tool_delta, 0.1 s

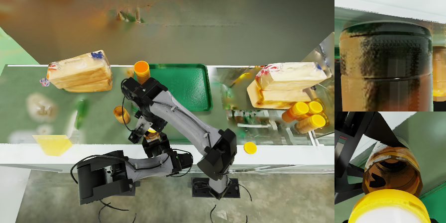R -45 645 217, 1 100 -1, -82 1 58, 69. L -56 736 194, -35 44 82, -92 -1 -39, 61. Camera 813, 2 92 39, 100 -2 0

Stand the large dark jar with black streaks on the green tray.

R515504504494499502459 L500500500500500500459
